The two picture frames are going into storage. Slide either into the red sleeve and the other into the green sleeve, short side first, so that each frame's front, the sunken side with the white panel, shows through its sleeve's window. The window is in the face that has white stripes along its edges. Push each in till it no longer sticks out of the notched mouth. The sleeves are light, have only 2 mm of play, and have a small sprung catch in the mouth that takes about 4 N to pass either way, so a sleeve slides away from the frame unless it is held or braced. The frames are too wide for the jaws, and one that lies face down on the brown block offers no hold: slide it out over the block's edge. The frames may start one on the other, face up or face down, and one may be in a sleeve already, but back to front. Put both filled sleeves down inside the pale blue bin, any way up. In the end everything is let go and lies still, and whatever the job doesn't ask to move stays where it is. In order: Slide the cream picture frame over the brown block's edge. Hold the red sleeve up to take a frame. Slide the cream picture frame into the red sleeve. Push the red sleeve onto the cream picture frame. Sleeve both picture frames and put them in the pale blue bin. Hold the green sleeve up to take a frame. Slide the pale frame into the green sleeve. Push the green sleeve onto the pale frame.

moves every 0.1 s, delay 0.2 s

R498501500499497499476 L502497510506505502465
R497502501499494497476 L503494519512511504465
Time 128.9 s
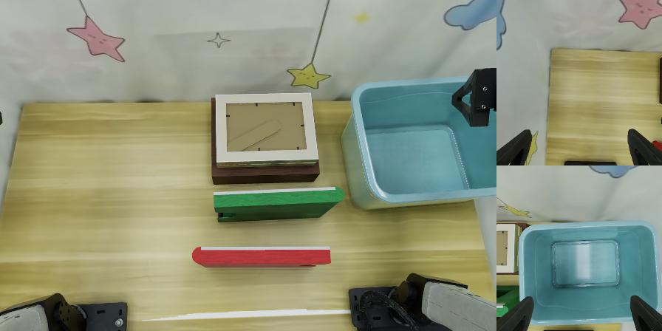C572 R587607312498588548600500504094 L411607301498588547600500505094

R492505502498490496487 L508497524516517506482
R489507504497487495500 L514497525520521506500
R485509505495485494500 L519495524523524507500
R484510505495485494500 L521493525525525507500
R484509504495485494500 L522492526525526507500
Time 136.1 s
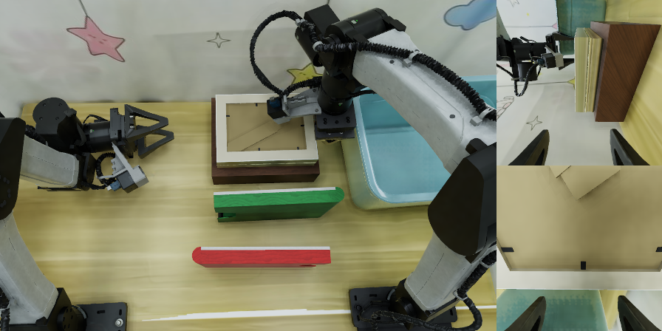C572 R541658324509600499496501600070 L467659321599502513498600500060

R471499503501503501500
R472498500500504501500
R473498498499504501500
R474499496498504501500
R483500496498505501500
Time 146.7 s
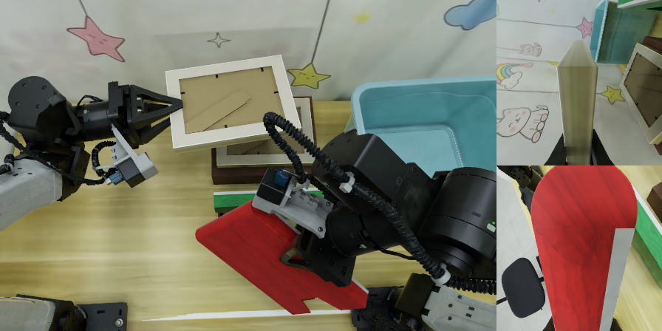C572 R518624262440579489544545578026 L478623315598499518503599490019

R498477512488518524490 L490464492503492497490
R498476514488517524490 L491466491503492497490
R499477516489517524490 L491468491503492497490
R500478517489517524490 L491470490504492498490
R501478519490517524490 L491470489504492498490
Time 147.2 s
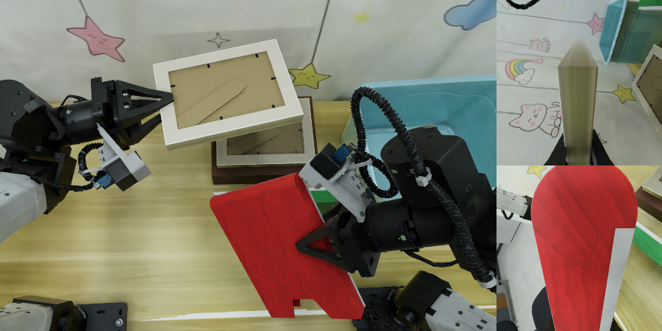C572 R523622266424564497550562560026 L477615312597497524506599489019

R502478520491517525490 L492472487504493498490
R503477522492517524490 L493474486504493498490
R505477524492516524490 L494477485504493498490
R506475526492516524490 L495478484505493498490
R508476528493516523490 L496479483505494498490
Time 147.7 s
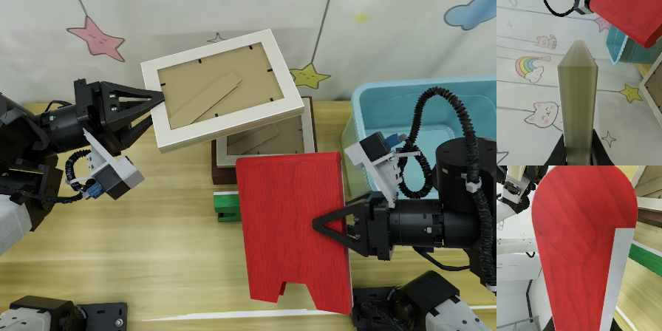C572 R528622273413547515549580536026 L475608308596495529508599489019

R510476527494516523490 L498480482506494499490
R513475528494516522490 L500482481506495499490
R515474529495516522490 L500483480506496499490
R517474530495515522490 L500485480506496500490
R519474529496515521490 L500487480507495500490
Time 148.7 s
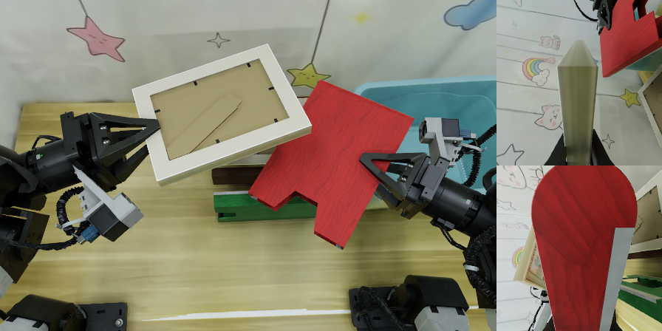C572 R547620295420517557515599493026 L476604294594495534509599488019

R530480527497517518490 L502492480509496501490
R531482527497518518490 L502492481509496501490
R533484528497519517490 L502492482510496501490
R535487528495520517490 L502492485510495500490
R534488527496520516490 L501491488511494500490
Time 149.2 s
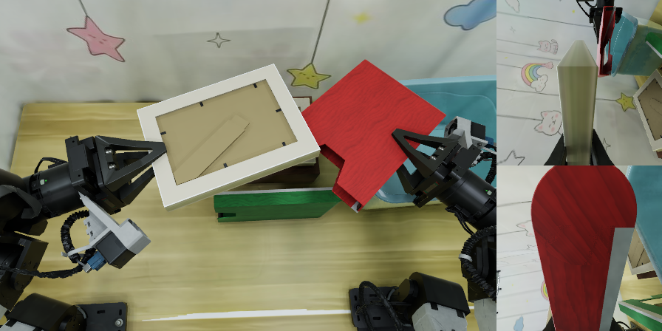C572 R558619303432508573491598481026 L479605287594497535508599489019

R526487521499516512490 L499489492510495500490
R519489517499515510490 L503484494512495499490
R515490514499514508490 L508481494513497498490
R513490512500512506490 L509480493513498497490
R506488508501508504490 L506480496512498497490
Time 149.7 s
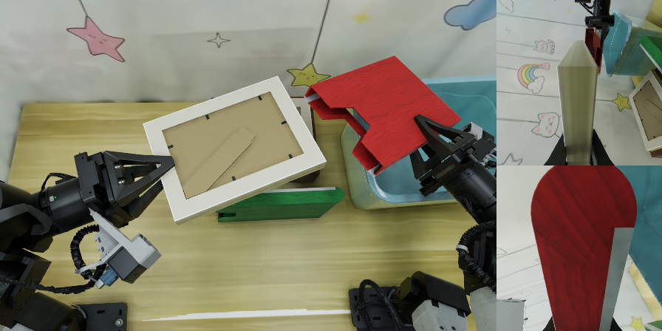C572 R566621309446508584472593474026 L482607284593499536506599489019

R501486505503504502490 L503480500512497497490
R497483502505502501490 L503479499512498497490
R497482501505501500490 L503478498512499497490
R497482500505501500490 L503476497513500496490
R496482501505501500490 L503474497513500496490
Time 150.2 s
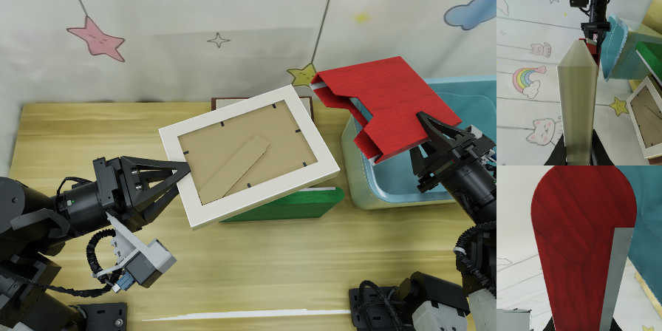C572 R566621309449508586470592474026 L486609283593501535504599487019

R497481501505501500490 L503472497513500495490
R499481502505502500490 L501470497514500495490
R502482503505503500490 L499468497515499494490
R502481504505503500490 L497466497515499494490
R502481504506502500490 L497465496516499494490
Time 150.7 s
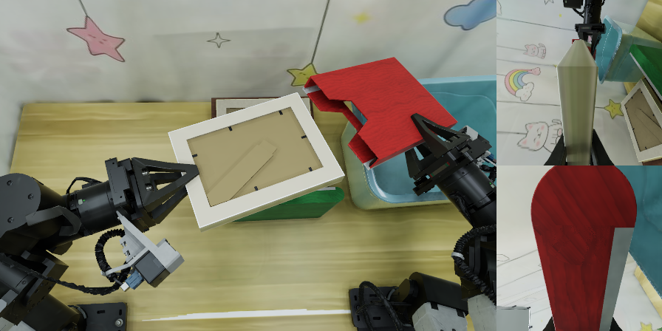C572 R564621308448508585470592473026 L487611284594504534502599485019

R502481504506502500490 L497465496516499494490
R502481503506502500490 L497465496516499494490
R502480502506501500490 L497466496515499494490
R501482502506500500490 L497467495513500494490
R501488501504500500490 L498472496511500495490
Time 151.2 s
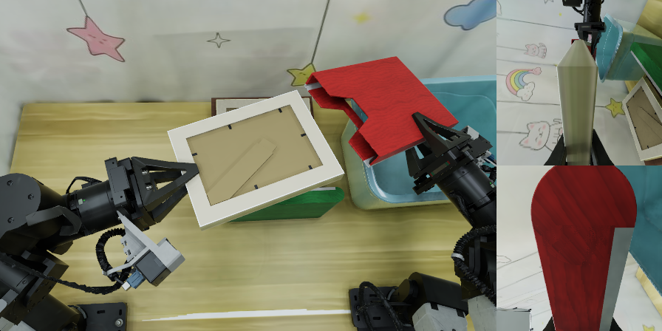C572 R565618309450506586469592476026 L487609284594501535503599490019

R500495500 L499481497507500496490
L500493499503500498490
hold
L500503501
L500504501
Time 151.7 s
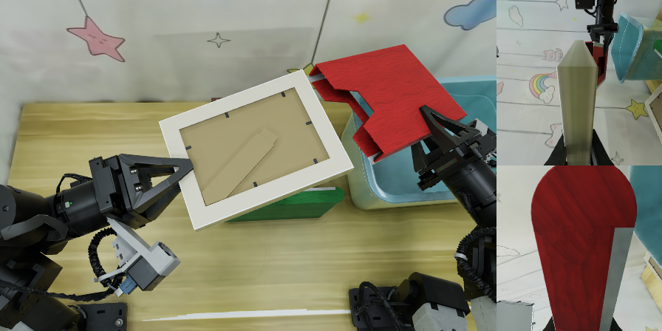C572 R565615309450503586469593479026 L487602283593493535508600500019

L500504501
L500504501
L500504501
L500504501
L500504501
L500504501
L500504501
L500504501
L500504501
L500504501
L500504501
R497501500501499500490 L500504501
R493500500503499501490 L500504501
R490497499503499501490 L500504501
R489496498 L500504501
R492498499500500501490 L500504500
R493497498 L501503500
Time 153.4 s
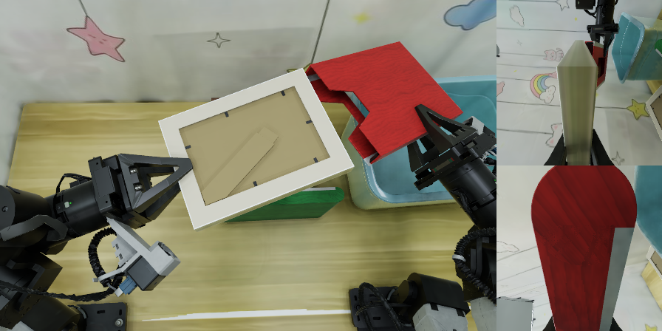C572 R561614309447501585470593480026 L487602283593493535508600499019

R496495498 L501504500
R497492497 L500503500
R500488498 L500503500
R500486497 L500502500
R501487494
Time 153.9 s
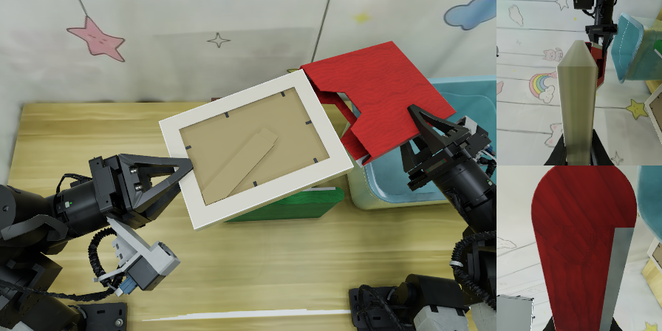C572 R559612308447501585470593480026 L487602283593493535508600499019

R501489492
R501492490
R502492489
R501492491
R500492494
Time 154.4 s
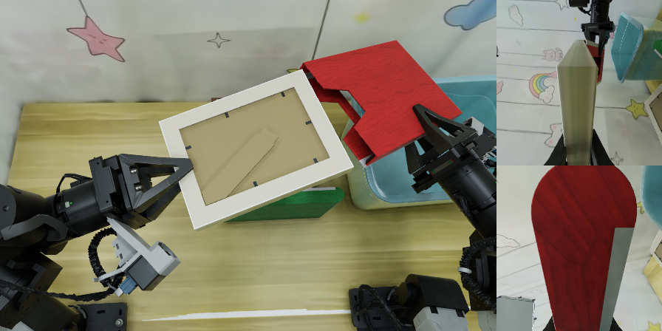C572 R560610306448502586469593479026 L487602283593493535508600499019

R498493496
R498492496 L500502501
R498492496
R498492496
R498492497
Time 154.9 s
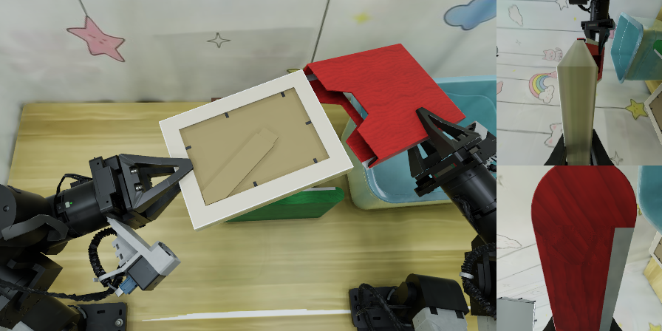C572 R560610305449503586469593479026 L487602283593493535508600499019

R498492497502498500490
R498492497503498500490
R497493498503498500490
R497495498 L500502500
R497495498 L500503501
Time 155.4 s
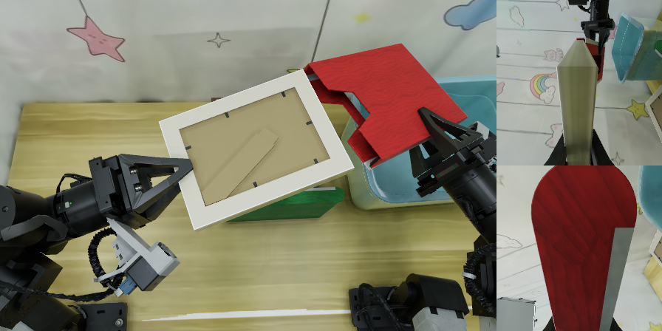C572 R561610305449503586469592478026 L487602283593493535508600499019

R497494498 L500502501
R495494497503499499490 L500502501
R495490497504499496490 L501502500
R495487497506499493490 L501503500
R496482498508499489490 L500503501
R496481498510498485490 L500505502
R495481498511498483490 L500506502
R494482498511498482490 L500506501
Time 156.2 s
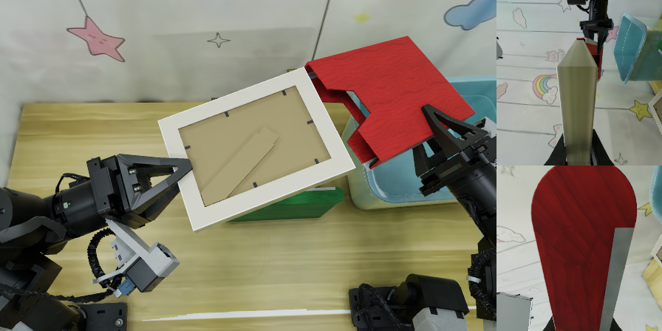C572 R560604305450501587478597486026 L487600282593491534509600502019

R493489498509498483490 L500506501
R492494497507497485490 L500506501499500502490
R492498496505498488490 L500506501
R491501496504498490490 L500505501
R491502496502499493490 L501505501502499502490
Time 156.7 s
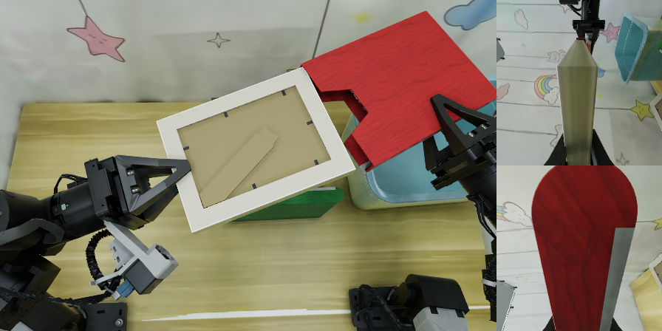C572 R560598304450500586494600497026 L487601282594491534509600502019

R493502495501501495490 L501505501503499502490
R494500494501502496490 L500504502505499502490
R495499494501503496490 L500502502505499502490
R494498495502503496490 L500500502503499500490
R493498497502503496490 L500498501501499499490
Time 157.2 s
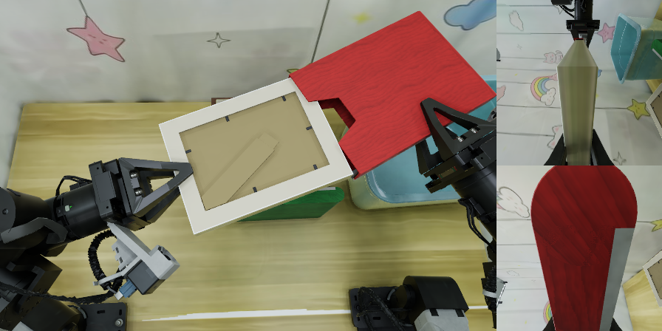C572 R556599302450501587502600499026 L487603282594493534506600503019

R492498497501503496490 L499497502
R491497497501502496490 L499496502499499498490
R490498496501502497490 L500496501
R491499496501502498490 L500496500501500499490
R492500495501503499490 L500496500
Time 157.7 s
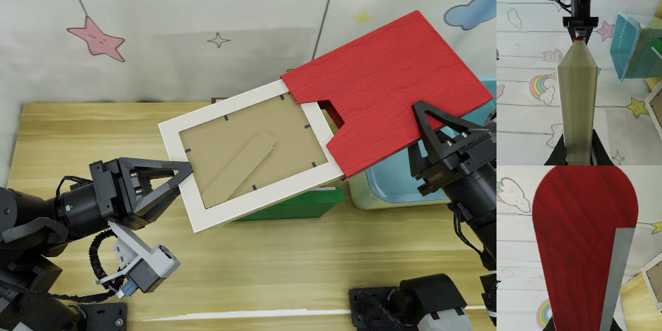C572 R553598302453502588506600501026 L486603282593494535506600502019

R492500495501504499490 L500496499503501499490
R494500495501504500490 L501496499503501499490
R497500497501503500490 L501496499503501499490
L501496498503501499490
L501497499
